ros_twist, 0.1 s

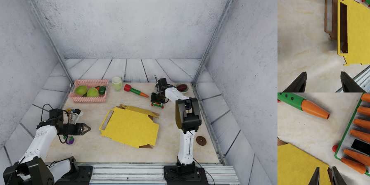R 466 -169 82, 32 36 -88, 5 -93 -36, 21. L 218 269 124, 38 -50 -78, -23 -87 44, 60. Camera -145 -56 875, 66 0 -75, 0 -100 1

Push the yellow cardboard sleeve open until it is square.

right_twist: {linear: {x: 0.049, y: 0.123, z: -0.003}, angular: {x: 0.27, y: 0.62, z: 0.08}}
right_gripper: {position: 0.009}
left_twist: {linear: {x: -0.089, y: -0.068, z: 0.004}, angular: {x: -0.64, y: 0.21, z: -0.05}}
left_gripper: {position: 0.054}
